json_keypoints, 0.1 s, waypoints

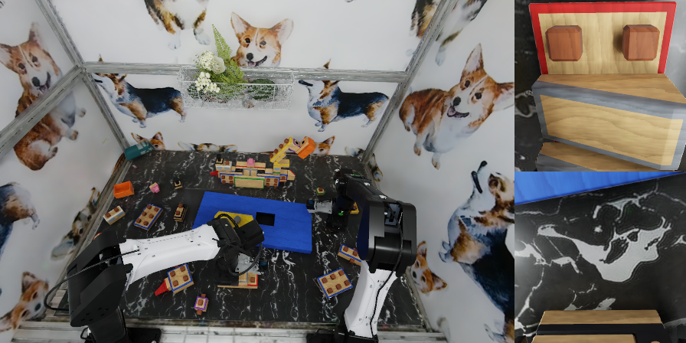R 384 -347 18, 0 0 -100, 96 -29 -1, 85. L 181 22 60, 0 1 -100, -100 2 0, 63. Camera -49 -51 803, 65 0 -76, 2 -100 2
{"right": {"points": [385.0, -347.8, 137.9, 334.2, -331.9, 18.2, 434.8, -362.5, 17.6]}, "left": {"points": [181.0, 21.3, 180.0, 139.8, 22.7, 59.9, 223.0, 21.4, 60.1]}}

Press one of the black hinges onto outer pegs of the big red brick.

{"right": {"points": [384.8, -346.4, 133.9, 334.2, -331.4, 13.8, 435.6, -361.8, 14.0]}, "left": {"points": [181.6, 20.7, 180.1, 160.3, 22.2, 60.1, 202.9, 21.6, 60.1]}}
